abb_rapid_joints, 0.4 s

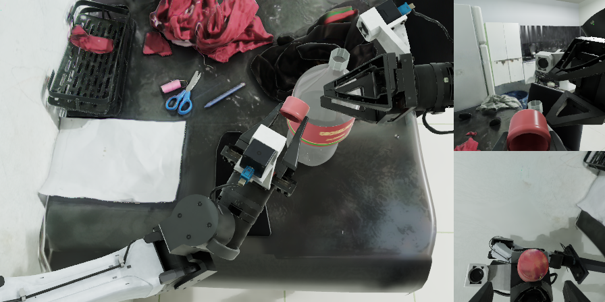R joints 12 84 84 -28 -79 44, 288 -76 386, -4 99 -9, 31 -8 -95, 60. L joints -63 78 48 47 -31 16, 265 -23 367, 83 -50 25, -49 -86 -12, 34. Camera -13 18 870, 42 7 -91, 3 -100 -7
T_ROB_R: MoveAbsJ [12.5,83.6,83.7,-28.2,-78.7,44.4], vmax, fine, tool0;
T_ROB_R: g_MoveTo 60.1;
T_ROB_L: MoveAbsJ [-63.0,77.9,47.6,47.2,-30.8,15.7], vmax, fine, tool0;
T_ROB_L: g_MoveTo 34.2;

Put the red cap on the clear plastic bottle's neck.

T_ROB_R: MoveAbsJ [12.4,84.0,84.0,-29.3,-78.4,43.8], vmax, fine, tool0;
T_ROB_R: g_MoveTo 59.7;
T_ROB_L: MoveAbsJ [-62.5,77.7,46.6,51.2,-30.2,16.0], vmax, fine, tool0;
T_ROB_L: g_MoveTo 29.3;
